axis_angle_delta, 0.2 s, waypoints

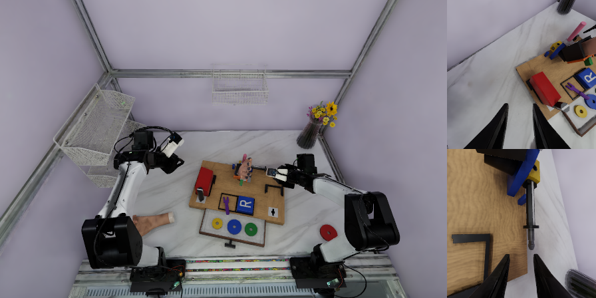R 376 -202 85, 55 45 -70, 83 -20 52, 34. L 370 243 218, 52 -49 -70, -68 -74 1, 38. Camera -119 71 883, 63 -2 -77, -2 -100 1

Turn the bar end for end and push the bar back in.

right position: 0.8 0.6 1.7; rotation: 0.24 -0.85 0.47 4.8; gripper: 3.4
left position: 0.0 0.0 0.0; rotation: -0.69 0.49 -0.52 0.1; gripper: 3.7
